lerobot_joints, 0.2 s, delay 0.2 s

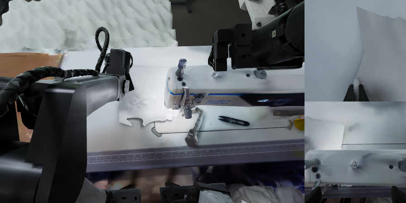R joints -14 78 99 -83 -5 -12, 280 -184 306, 48 -2 -88, 0 -100 2, 93. L joints -9 104 54 -8 -16 -24, 414 113 22, 55 19 -82, 33 -94 1, 9. Camera 77 1 538, 44 -4 -89, -5 -100 2
{"right_j1.pos": -13.6, "right_j2.pos": 77.9, "right_j3.pos": 99.0, "right_j4.pos": -83.2, "right_j5.pos": -5.4, "right_j6.pos": -12.0, "right_grip.pos": 100, "left_j1.pos": -9.5, "left_j2.pos": 104.2, "left_j3.pos": 53.6, "left_j4.pos": -7.6, "left_j5.pos": -15.8, "left_j6.pos": -24.0, "left_grip.pos": 10}

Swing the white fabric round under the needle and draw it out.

{"right_j1.pos": -13.6, "right_j2.pos": 77.9, "right_j3.pos": 99.0, "right_j4.pos": -83.2, "right_j5.pos": -5.4, "right_j6.pos": -12.0, "right_grip.pos": 100, "left_j1.pos": -3.6, "left_j2.pos": 112.1, "left_j3.pos": 65.0, "left_j4.pos": -10.8, "left_j5.pos": -12.8, "left_j6.pos": -18.8, "left_grip.pos": 0}
